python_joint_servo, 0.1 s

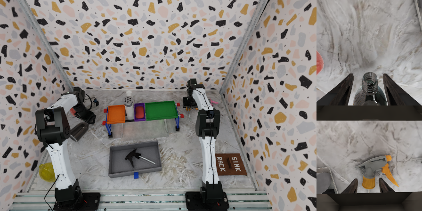R joints 1 152 140 -65 1 2, 565 -292 30, 25 -1 -97, -1 -100 0, 50. L joints 9 131 103 -59 3 38, 449 367 33, 8 -4 -100, -48 -87 -1, 61. Camera -128 -58 873, 64 -2 -77, -1 -100 1
right.servo_j([0.026, 2.644, 2.451, -1.130, 0.013, 0.029])
right.gripper.move(0.050)
left.servo_j([0.163, 2.283, 1.801, -1.025, 0.044, 0.661])
left.gripper.move(0.061)

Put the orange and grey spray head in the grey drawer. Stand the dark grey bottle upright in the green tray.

right.servo_j([0.028, 2.660, 2.435, -1.120, 0.017, 0.028])
left.servo_j([0.164, 2.285, 1.774, -1.014, 0.039, 0.645])
left.gripper.move(0.060)
